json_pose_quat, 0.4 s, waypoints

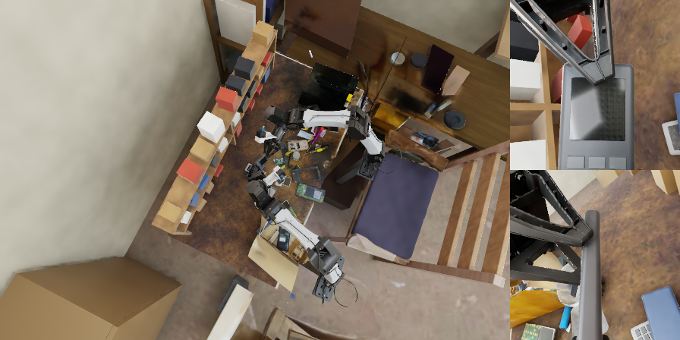R 484 -53 176, 9 93 -36, 79 -28 -54, 12. L 498 19 183, 47 -75 -46, -53 18 -83, 45. Camera 386 287 1325, 10 -22 -97, -91 -41 0
{"right": {"position": [0.484, -0.053, 0.176], "rotation": [0.491, -0.748, -0.345, -0.284], "gripper": 0.012}, "left": {"position": [0.498, 0.019, 0.183], "rotation": [0.052, -0.379, 0.766, -0.517], "gripper": 0.045}}

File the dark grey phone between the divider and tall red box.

{"right": {"position": [0.484, -0.051, 0.175], "rotation": [0.492, -0.746, -0.349, -0.283], "gripper": 0.000}, "left": {"position": [0.497, 0.020, 0.183], "rotation": [0.052, -0.375, 0.765, -0.521], "gripper": 0.074}}
